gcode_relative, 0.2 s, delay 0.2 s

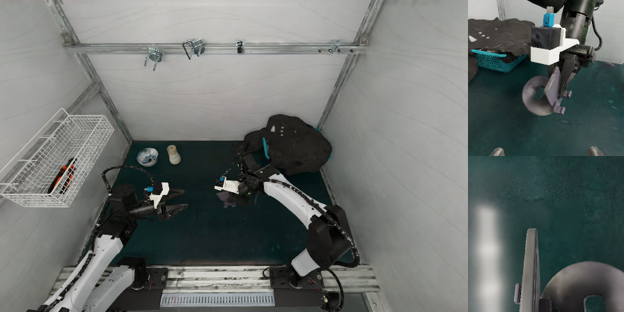R 255 -43 165, 4 58 -81, 99 -13 -5, 11. L 212 126 248, 34 -93 -14, -94 -35 1, 58. Camera -129 -54 883, 65 -1 -76, -1 -100 0

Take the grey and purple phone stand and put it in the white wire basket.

T1 G91 G1 X2.6 Y13.1 Z2.3 A1.7 B-0.2 C4.1 S0.0
T2 G91 G1 X0.0 Y0.0 Z0.0 A0.0 B0.0 C0.0 S58.5
